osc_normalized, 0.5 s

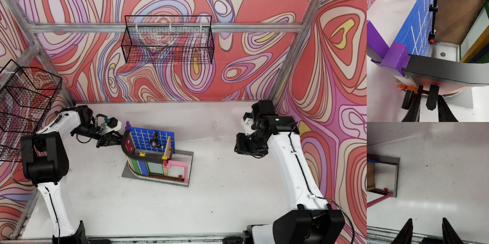R 281 -277 220, 29 18 -94, -2 -98 -19, 36. L 396 209 124, 2 -81 -58, -100 -3 1, 20. Camera -120 -59 872, 64 -1 -77, -1 -100 0

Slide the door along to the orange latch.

[0.000, 0.000, 0.000, 0.000, 0.000, 0.000, 0.15, 0.012, 0.118, 0.128, -0.009, -0.021, -0.008, 0.29]
